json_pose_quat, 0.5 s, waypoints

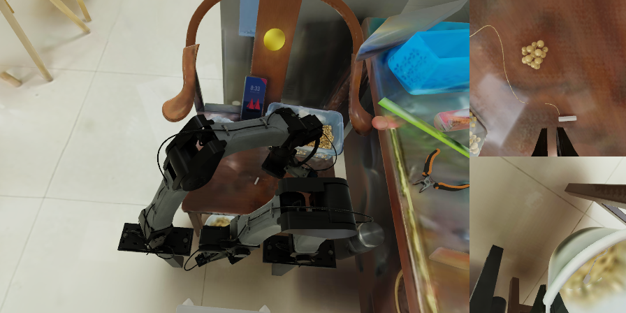R 17 -5 -58, 17 13 -98, 82 54 21, 5. L 215 -129 75, 0 -2 -100, -89 46 -1, 10. Camera -174 -16 847, 49 2 -87, 8 -100 2
{"right": {"position": [0.017, -0.005, -0.058], "rotation": [0.045, 0.471, 0.876, 0.098], "gripper": 0.005}, "left": {"position": [0.215, -0.129, 0.075], "rotation": [0.003, 0.521, -0.854, 0.007], "gripper": 0.010}}

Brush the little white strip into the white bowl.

{"right": {"gripper": 0.000}, "left": {"position": [0.206, -0.119, 0.060], "rotation": [0.003, 0.516, -0.857, 0.003], "gripper": 0.011}}
